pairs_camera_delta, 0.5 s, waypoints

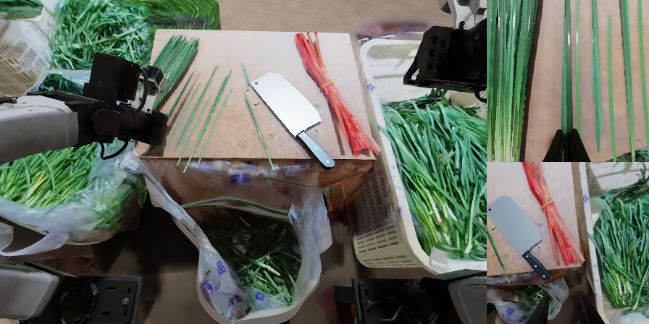R 275 -128 402, 1 0 100, 99 12 -1, 33. L -193 -81 601, 16 -7 98, 95 29 -13, 11. Camera 561, 0 -41 -91

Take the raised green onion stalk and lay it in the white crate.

R: position x=-122 y=-41 z=+99 rotation rx=-2.0 ry=+4.4 rz=+13.2 grip=-1 | L: position x=+198 y=+23 z=-55 rotation rx=+15.3 ry=+5.5 rz=-0.5 grip=-3
